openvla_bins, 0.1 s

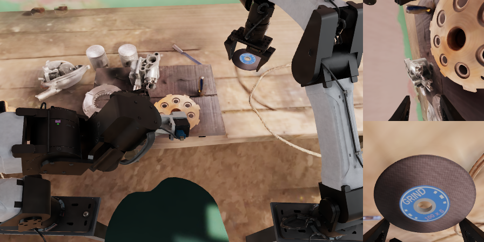R 201 -188 715, -3 58 81, 83 47 -30, 93. L -83 -44 493, 19 -51 84, -11 84 54, 41. Camera 559, 0 -53 -85

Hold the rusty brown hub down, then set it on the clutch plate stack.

128 128 128 128 128 128 221 133 138 125 133 133 134 107
